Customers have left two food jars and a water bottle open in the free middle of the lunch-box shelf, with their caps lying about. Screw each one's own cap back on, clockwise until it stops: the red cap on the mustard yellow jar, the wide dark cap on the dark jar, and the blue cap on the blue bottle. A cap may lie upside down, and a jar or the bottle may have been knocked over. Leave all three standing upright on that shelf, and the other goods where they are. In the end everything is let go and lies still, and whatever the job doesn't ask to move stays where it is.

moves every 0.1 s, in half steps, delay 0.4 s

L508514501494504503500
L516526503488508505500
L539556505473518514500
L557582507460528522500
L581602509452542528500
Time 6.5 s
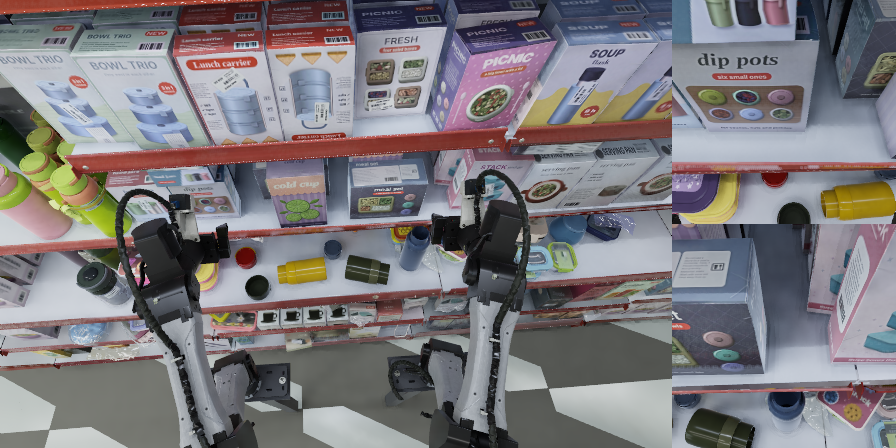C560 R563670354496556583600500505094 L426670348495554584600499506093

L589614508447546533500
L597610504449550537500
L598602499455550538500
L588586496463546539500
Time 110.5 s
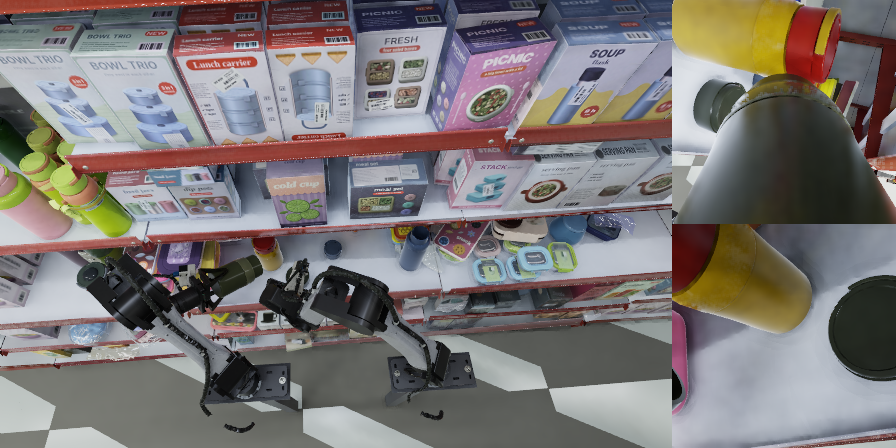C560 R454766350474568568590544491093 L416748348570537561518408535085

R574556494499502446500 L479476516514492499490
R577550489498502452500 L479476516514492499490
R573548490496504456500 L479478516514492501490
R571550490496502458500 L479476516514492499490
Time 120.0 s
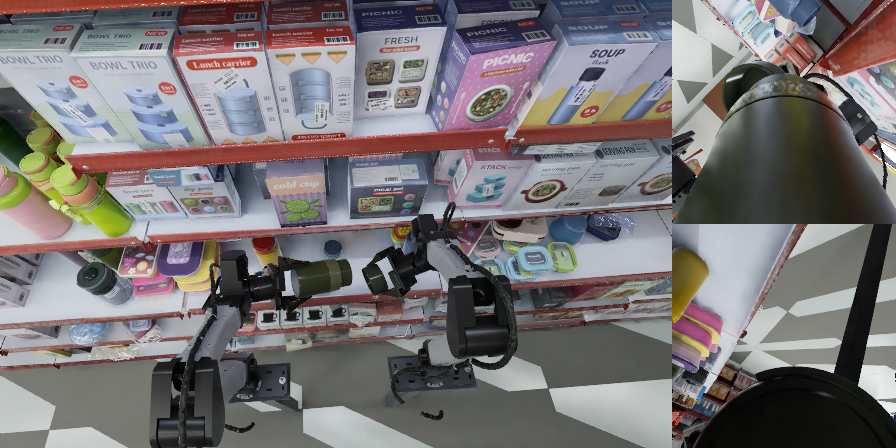C560 R525726342428569502533537413081 L485711332593525526497433574085

R485474493501498514490 L514484543514486499490
R487476493501496512490 L506484544516484499490
R488478495501496510490 L500480544518484500490
R488480495501496508490 L500480540520484500490
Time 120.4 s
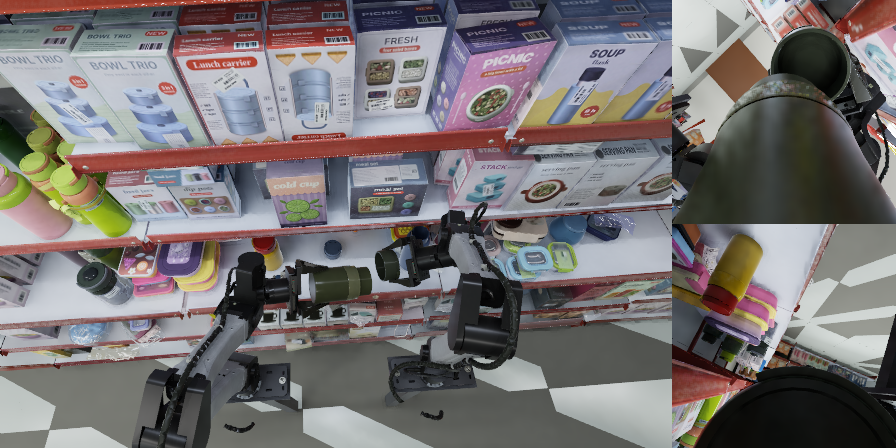C560 R530719346420559510517539409081 L494708328596522519500436577085

R488478497503498508490 L500480540520486500490
R490478497503498508490 L500478540518486500490
R490478497503498508490 L499478538518486500490
R490478497503498508490 L499478538518486498490
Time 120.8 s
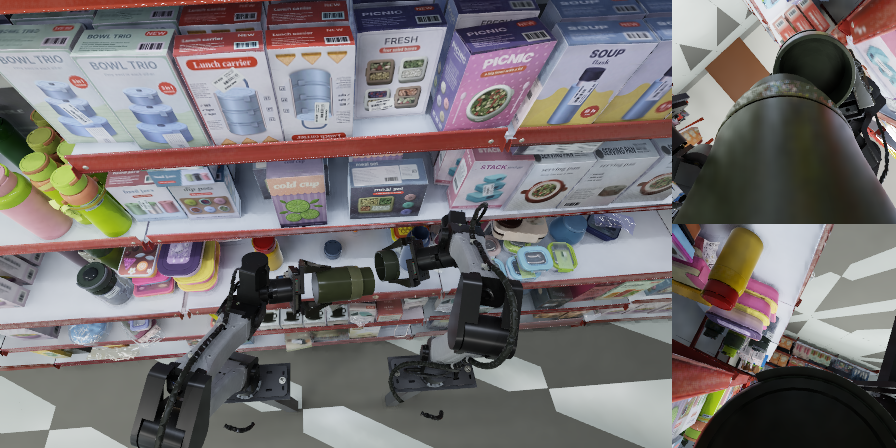C560 R530718345419558509517538409081 L494709329595523519499437578085

R490478497503498508490 L499478538518486498490
R488478497503498508490 L499478538520486500490
R488478497503498508490 L499478538520486500490
R488478497503498508490 L499478538520486500490
R490478497503498508490 L499478538520486500490
R490478497503498508490 L499478538520486500490
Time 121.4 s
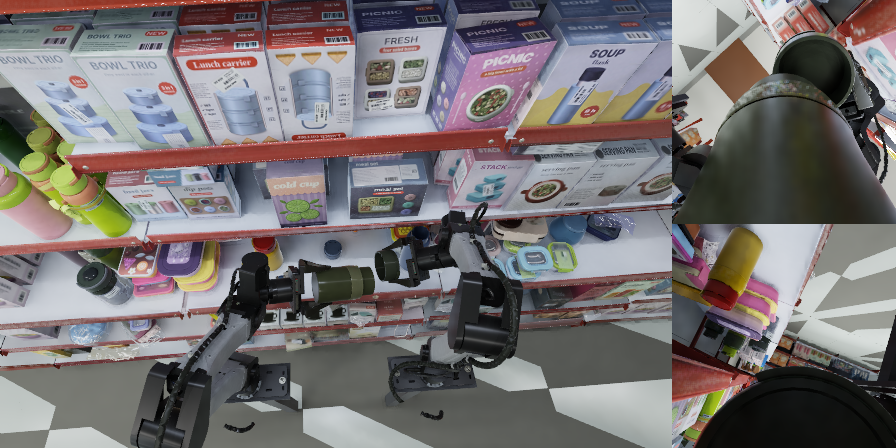C560 R530718345419558509517538409081 L494709329595523519499438578085

R492480497505498506490 L501478538520486500490
R492482499505498506490 L501478538520486500490
R492482499505498506490 L499478538520486498490
R492482499505498506490 L499478538520486498490
R492484499504498504490 L499478538520486498490
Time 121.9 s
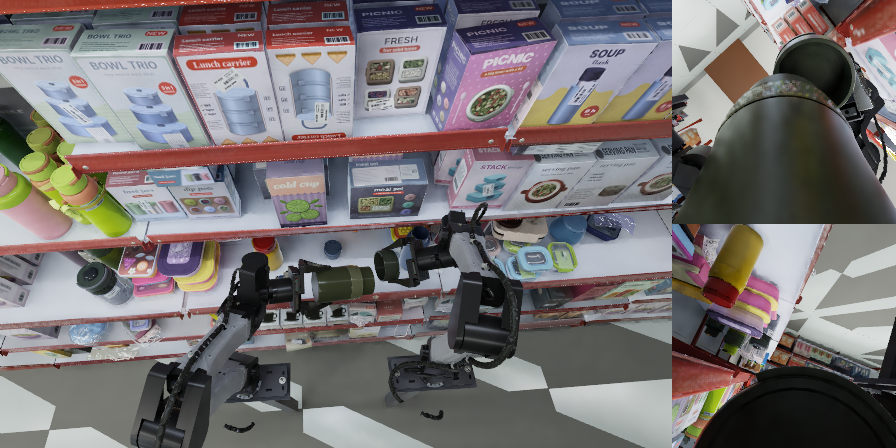C560 R530718345418557509516538409081 L494709329595523520499438578085

R494484499504498504490 L499476538520486500490
R494484499504498504490 L499476538520486500490
R494484499504498504490 L499476538520486500490
R494484499504498504490 L499476538518486500490
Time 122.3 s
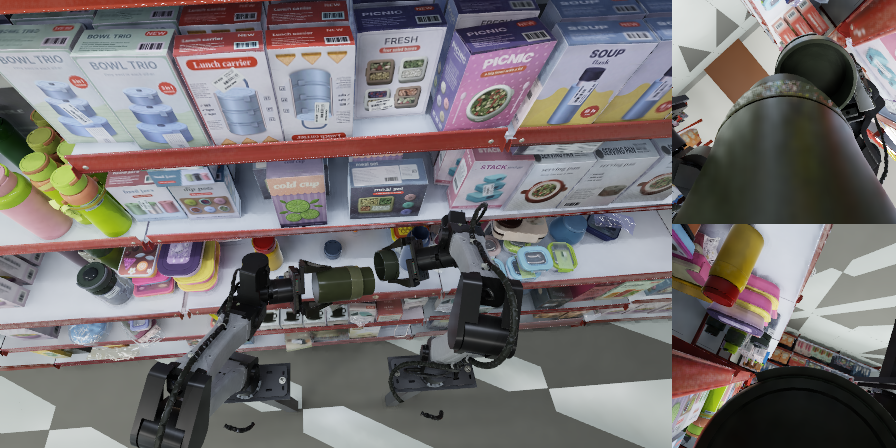C560 R529718345418556509516538409081 L494709329595523520499438578085

R494484499504498504490 L499476538518488500490
R494484499 L499476538518488500490
R494486499 L499476538520488498490
R496492498 L500474540520488498490
R496496498 L500474540520488498490
R496498498 L499474538520488498490
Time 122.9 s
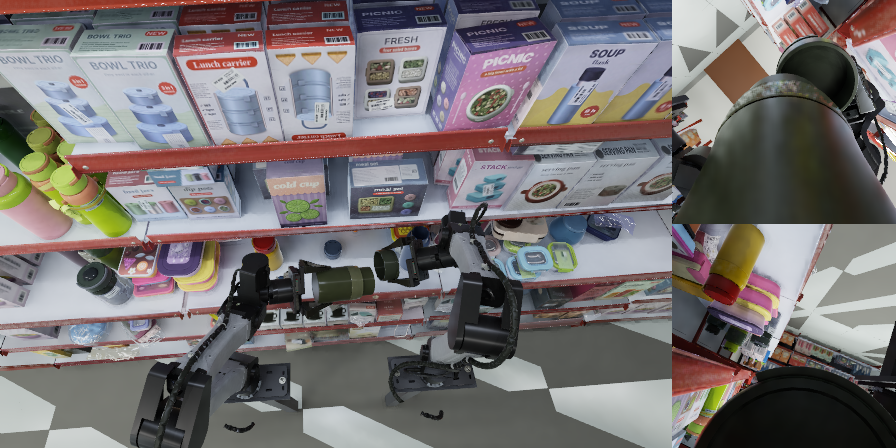C560 R529717345418556509516539409081 L494710329595523520499438578085

L501474538520488498490
L506474546532486499490
L513472555542486500490
L521478554540486502490
L524484550534486503490
L516478547532486501490
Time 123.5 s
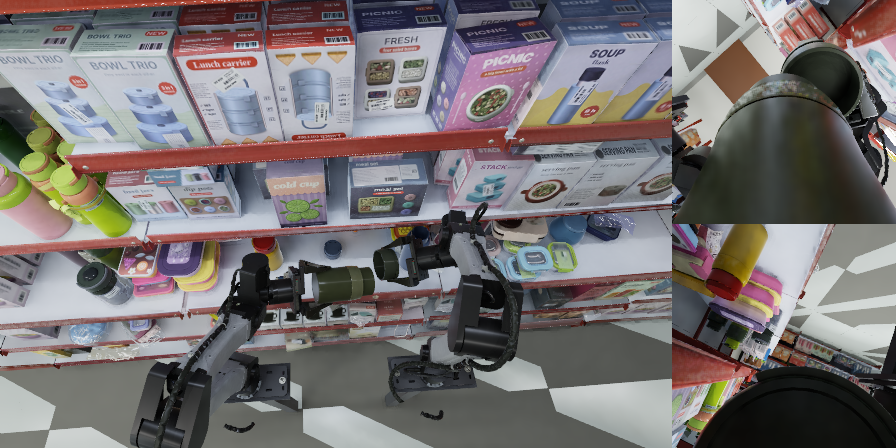C560 R529716345417555510516540410081 L494710329595523520499438578085

L508474547530484499490
L502472548528484498490
L502472546526484498490
L502472544526486498490
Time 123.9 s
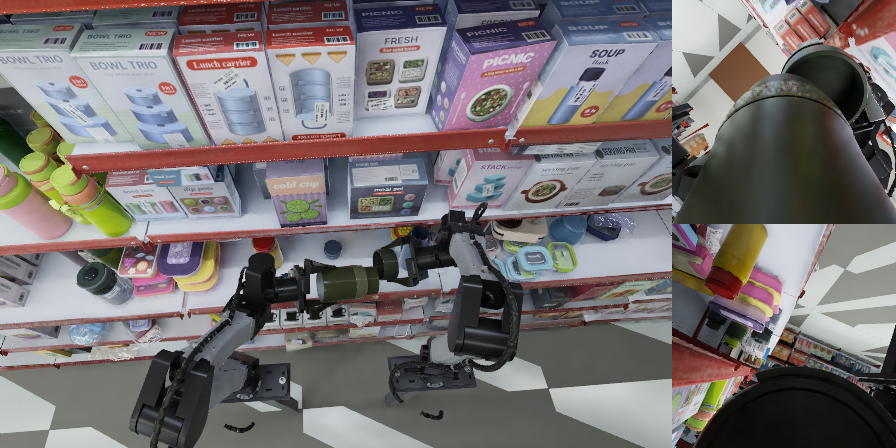C560 R529716345417555510516540410081 L498711329595524519501434575085

L502472542524486498490
L502472542524486498490
L502472542524486498490
L502472542524486498490
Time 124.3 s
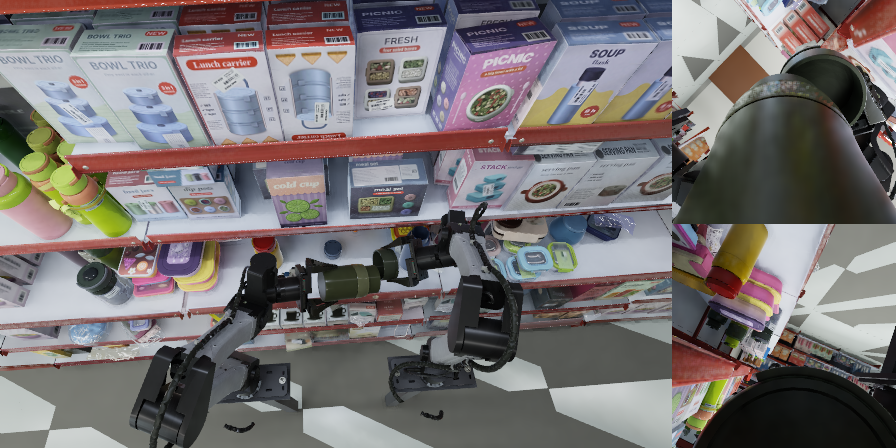C560 R529716345417555510516540410081 L498711330595524521501433574085

L502472542524486498490
L502472542524486498490
L501472538524488496490
L501470532524490496490
L502468526522494496490
L502470520518496496490
L502472518516496495490
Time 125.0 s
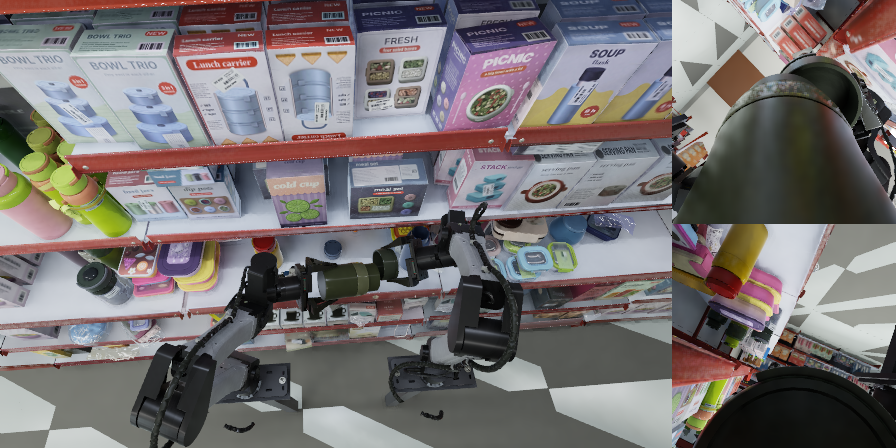C560 R529716345417555510516540410081 L498711332594524524499431573085

L502472518516496495490
L502472518516496495490
L501474516516496497490
L501474516514496497490
